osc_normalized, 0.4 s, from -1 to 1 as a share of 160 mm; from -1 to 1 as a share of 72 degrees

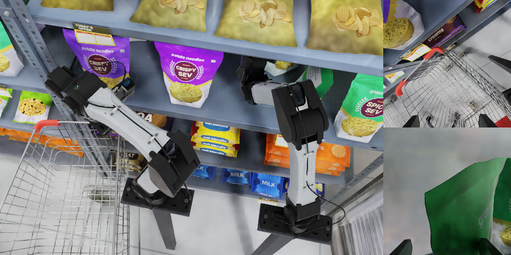R 529 -51 206, 94 -34 3, -34 -94 10, 67. L 133 364 216, 35 4 -94, -53 -82 -23, 60. Camera -294 43 1095, 45 9 -89, 20 -98 0

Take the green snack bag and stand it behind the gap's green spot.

[0.255, 0.108, -0.007, 0.036, 0.028, 0.068, -0.31, 0.000, 0.000, 0.000, 0.000, 0.000, 0.000, -0.30]
